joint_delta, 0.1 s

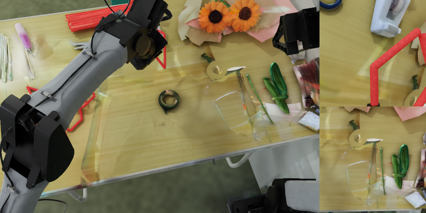R joints -13 78 99 -83 -5 -11, 280 -358 308, 47 -2 -88, -1 -100 1, 92. L joints -44 144 139 -52 -6 -68, 459 -100 115, 47 -30 -83, 32 -82 48, 3. Camera -4 1 703, 44 -13 -89, -23 -97 3

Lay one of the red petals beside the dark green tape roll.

L496586556474470478499
